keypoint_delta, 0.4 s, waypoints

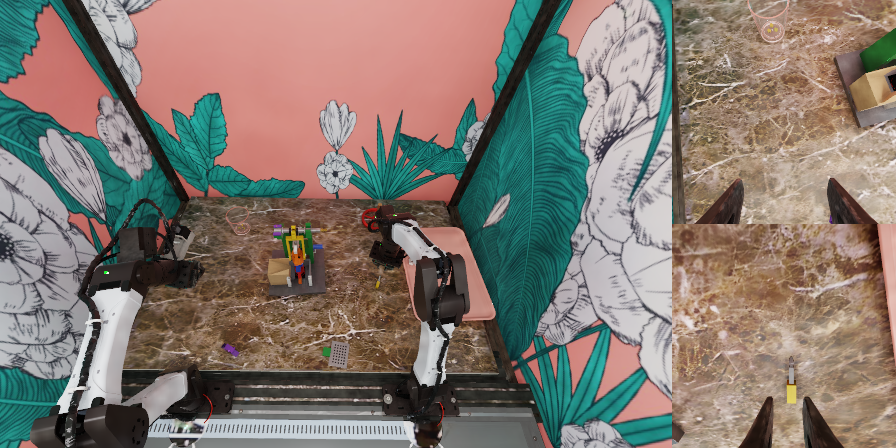R 172 844 501, -3 100 5, 93 5 -37, 21. L -380 688 394, 10 82 56, 98 1 -19, 62. Camera 910, 1 78 63, 100 -2 0

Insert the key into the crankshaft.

R496523498510503485502500490 L500500500506499499497500501
